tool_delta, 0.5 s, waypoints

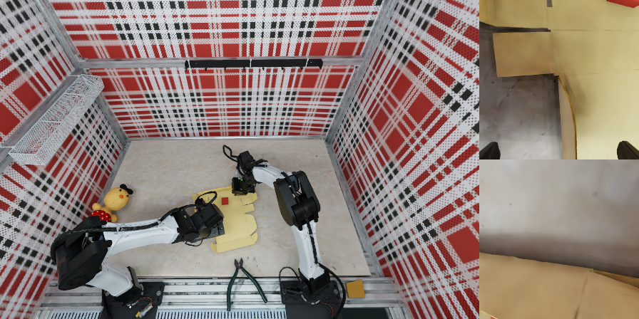R -22 858 510, -42 90 6, 90 41 13, 0. L -119 829 327, 18 91 37, 96 -25 16, 89. Camera 875, -1 77 64, 100 1 0

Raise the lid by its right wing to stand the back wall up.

R499506511497499500500 L498502509503502492411
